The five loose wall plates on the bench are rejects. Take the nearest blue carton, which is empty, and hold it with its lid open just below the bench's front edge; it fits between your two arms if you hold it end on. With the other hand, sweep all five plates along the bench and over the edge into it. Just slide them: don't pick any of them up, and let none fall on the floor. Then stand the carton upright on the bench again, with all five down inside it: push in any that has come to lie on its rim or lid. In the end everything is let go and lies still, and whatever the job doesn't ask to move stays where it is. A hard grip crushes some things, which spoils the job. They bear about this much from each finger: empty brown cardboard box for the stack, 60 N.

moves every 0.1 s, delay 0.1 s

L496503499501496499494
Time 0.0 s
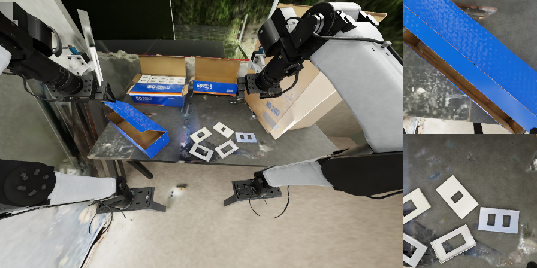C553 R546568346495589546600501508095 L408570337497588547600500505095

L492507497503492497494
L480515493507480493482
L470518489512470490485
L465520490517462488475
L465520494520459486483
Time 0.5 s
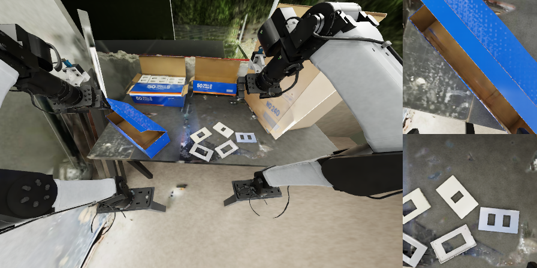C553 R546568346495589546600501508095 L400580331491587548595493530067

L471525502517461485480
L474530508513464483489
L488541517503476479494
L498552521494485475500
L506555523489492475500
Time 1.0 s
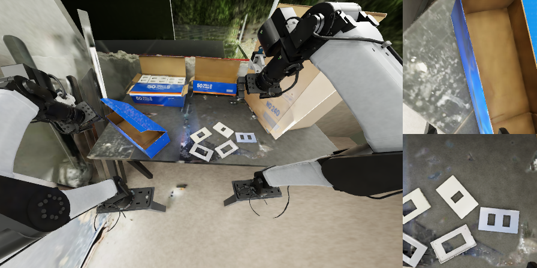C553 R546568346495589546600501508095 L393597332490588547572474564047

L512554519488495476500
L513537514492497482500
L512523510495498486500
L509509506499499492500
L507502503500499495500
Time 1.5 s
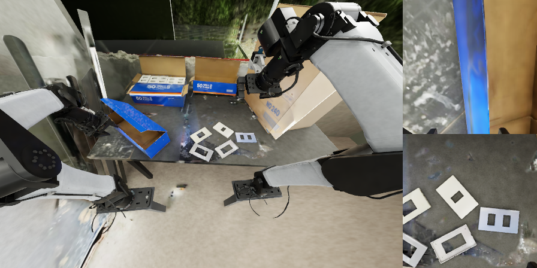C553 R546568346495589546600501508095 L395614336508594534563469571047

L506499502501500496500
L505499501500500497500
L505499501500500497500
L505499500
L504499500
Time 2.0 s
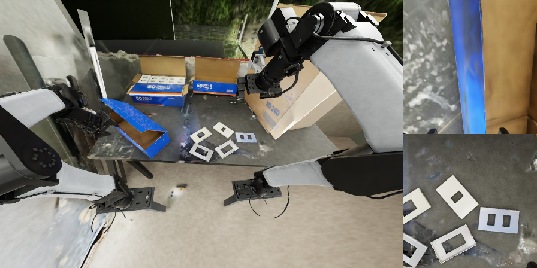C553 R546568346495589546600501508095 L395614337509593535562467571047

L503499500
L502500499
hold
hold
hold
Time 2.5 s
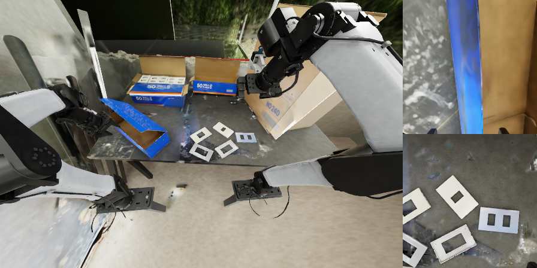C553 R546568346495589546600501508095 L396614337511593535561466571047

hold
hold
L499498501
L501508504499500499500
L504518506498500497500
L508535510495500493500
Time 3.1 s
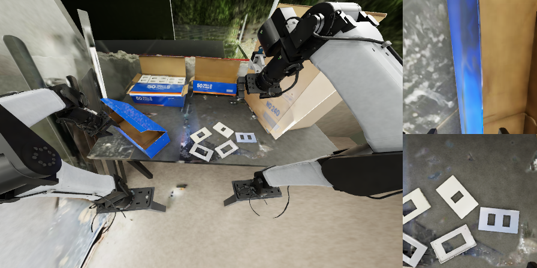C553 R546568346495589546600501508095 L397615337512594533561467572047

L511546513494500491500
L510544511494499492500
L508535508496499494500
R492502496502499501500 L503517505492499504492
R483504493504498501500 L501509501485499512492
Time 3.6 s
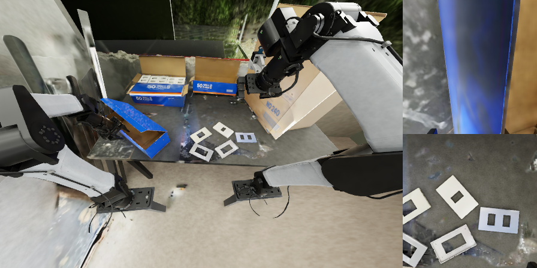C553 R546568346495589546600501508095 L400629342520595525558468575044

R462509484509495503492 L498505498478499518484
R447508478514494505492 L493502494474498521484
R436508475519494507484 L491503489479496517484
R433507479522496510484 L491504485486496511484
R431507482523498511484 L492494484491496506486
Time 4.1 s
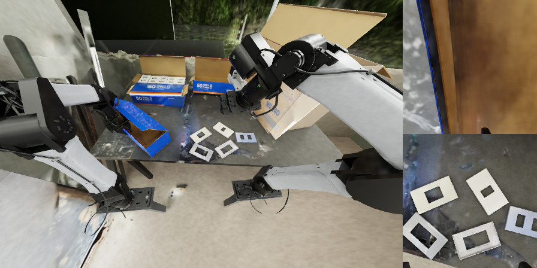C553 R523577333484584552596501528074 L402630344503600504563494577015

R429506485523500512484 L494484488494498504489
R427503485524500514484 L500473493496503503492
R426505486523500514484 L505465496497507503495
R425506484523499514484 L517471500498521503500
R424504483523498515484 L528480503498535502500
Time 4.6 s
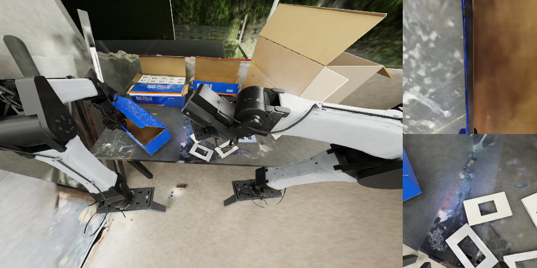C553 R494586320469569565591501542045 L402622345501600502566498575004

R422503481523497516484 L535489504498545502497
R422502480522497516484 L536493507498550502497
R421502479522496516484 L531496509499547502497
R421501477522494516485 L527499509498543502497
R427498478520494515487 L517501505498533502497
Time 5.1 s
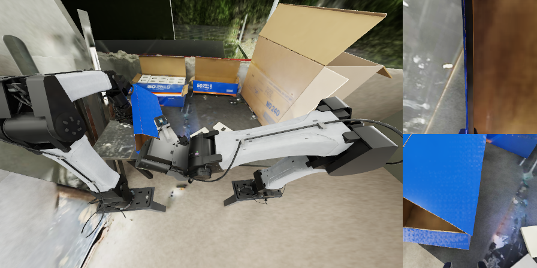C553 R463596308454549574585499553015 L418619350502600501596498528004

R433494480518494515492 L510500502498525502497
R449487486515497513493 L502499499498515502497
R461480491511498513495 L499499497499509502497
R477476496508500511500 L497500497499505502497
R487477499505502509500 L496500496499504502497
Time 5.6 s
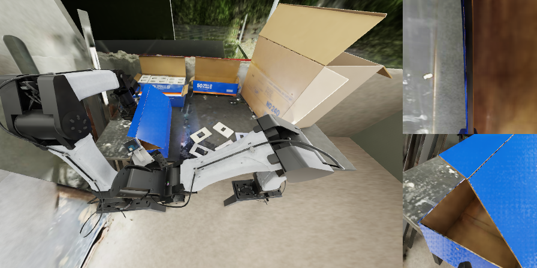C553 R445600302444534576580497560000 L421619352502600501600498509004

R492482500504502506500 L497500496499503502497
R494487499503502505500 L497500496499502502497
R496490499502502504500 L497500496
R496492499502502503500 L498500497
R497493499501502502500 L499500497
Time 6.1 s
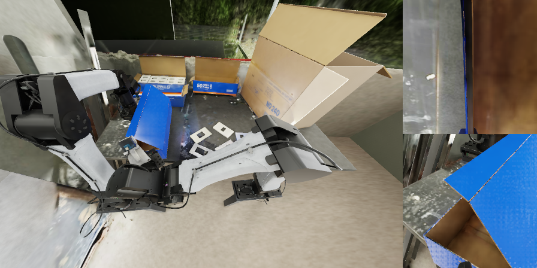C553 R443596302444530577580498559000 L421619351500600501600500507004

R498495500 L499500497
R500498500 L500500498
hold
hold
hold
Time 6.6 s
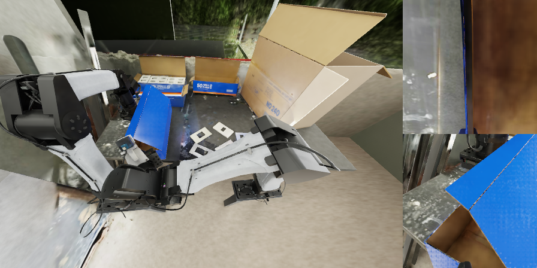C553 R443595302444528578581499558000 L421619351500600500600500507004

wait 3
R495504506
R490506513
R480509525
R472509534
R486495529
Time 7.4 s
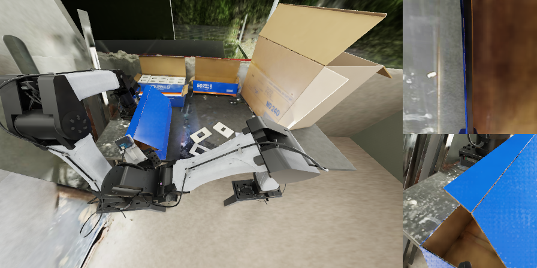C553 R439598308446529579582498557000 L421619351500600500600500507004

R503480518500496502500
R523469506500496503500
R537462504500496504500
R547463504500498505500
R550472506500499503500
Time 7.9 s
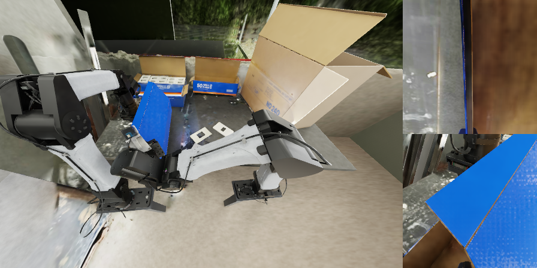C553 R446593311444529578581498559000 L421619351500600500600500508004

R552488508
R552500509
R548500496
R544494482
R541483468
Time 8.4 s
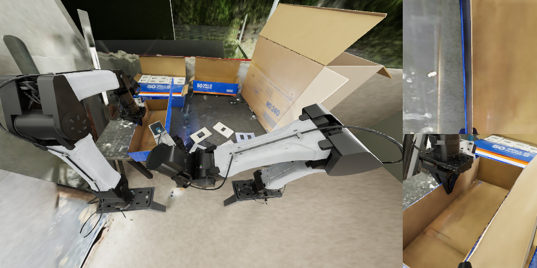C553 R465591311444529578581498559000 L421619351500600500600500508004

R543478461
R558493484489507497514
R573510510480512492509
R585524533472517488513
R590532538468516487505
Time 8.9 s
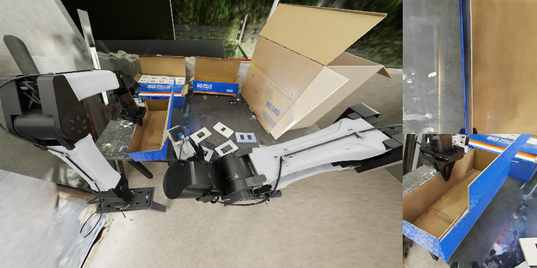C553 R484586305449539576584505554011 L421619351500600500600500507004

R591539535464514485513
R589543529462511485509
R587548524461509484513 L507500497500500500497
R584550518460506485508 L514500494500501500497
R579549513459503486513 L534500487500502500497
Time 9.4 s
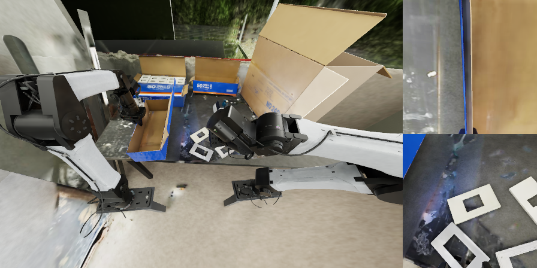C553 R520596326477573564597511522031 L422619350499600499600501506004

R574546510459500488509 L550500482500503500497
R567541509459497491513 L565500476501503500497
R561534512461496495508 L571500474501502499497
R555528514465496498511 L569500471502500499497
R552524513468496499507 L565500469502498499497
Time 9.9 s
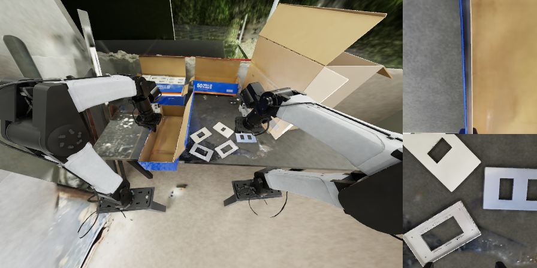C553 R552611337499597525600502499049 L444619340498600498600502494004

R537513508478495500507 L557501462502497499497
R524508503484495501500 L550501458501496499497
R508503494490495502500 L539501450501495499497
R502499491494496503500 L533500445501493499497
R499498490496497503500 L523500436501492499497
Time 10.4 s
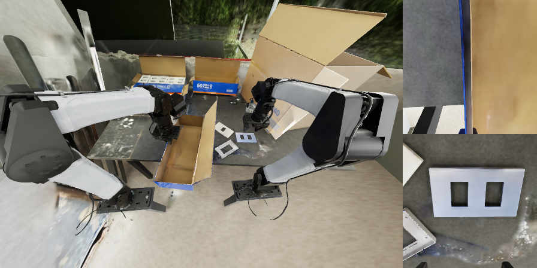C553 R566618344503600502600497499056 L467619317498600499599502487004

R498498491497498503500 L517500431501492499497
R498498492497498503500 L510501427501491499497
R498497492498499503500 L507501425500491499497
R498497493498499503500 L506501423499490500497
R497498496 L505502422499489501497
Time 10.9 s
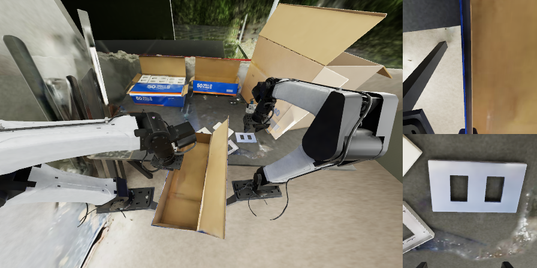C553 R566618342502600499600498501056 L472618286500600502599500484004

R498498498 L504502429498488501497
R499498499 L503503436499487502497
R499498500 L502502455499486502497
R500498501 L502502470500487501497
L502502486500488501497
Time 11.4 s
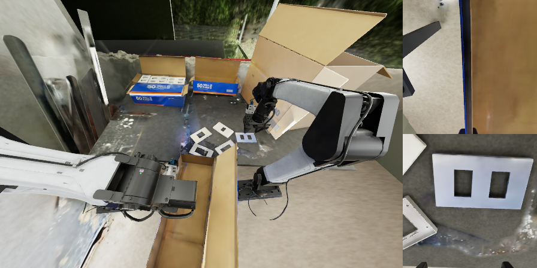C553 R566617341500600498600500502056 L473618261500600501599500486004

L503502495500491501497
L503502499500494501497
L503502500500496501497
L503502500500497501497
L503502500500497502497
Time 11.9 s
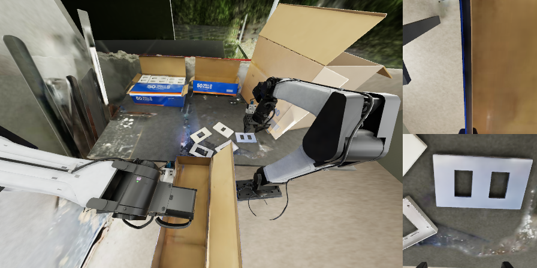C553 R566617341500600498600500502056 L473618260500600501600500492004

L503502499
L503501499
L504499499
L504497500
L503498500
